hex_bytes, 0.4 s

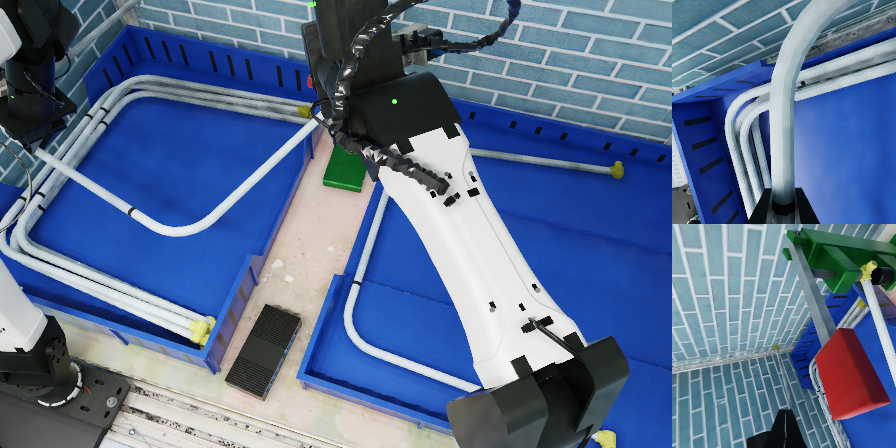R -14 410 500, -19 42 88, 17 90 -40, 0. L -480 605 521, -43 90 -6, 53 30 80, 13. Camera 800, -1 85 52, 100 1 0

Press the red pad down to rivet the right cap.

7BDA7696F6027C97F4FFF8057FB8018137F7801FFF
